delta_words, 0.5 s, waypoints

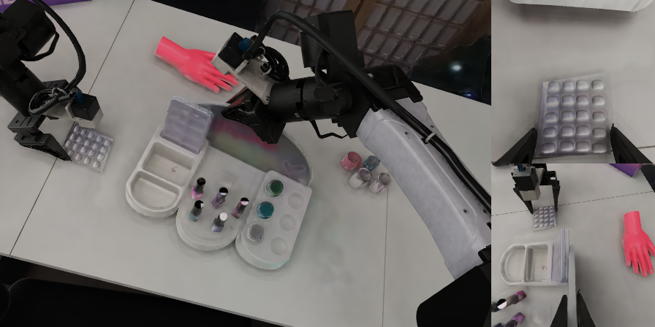R 94 542 386, -64 71 28, 38 -2 93, 7. L -152 693 396, 56 80 -19, -30 -1 -95, 69. Camera 711, 19 86 47, 98 -21 0

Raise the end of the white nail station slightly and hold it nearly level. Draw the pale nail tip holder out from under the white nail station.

R left 3 down 23 away 1 tipnear 2 tipright 2 close 7 L left 2 tipleft 1 close 14
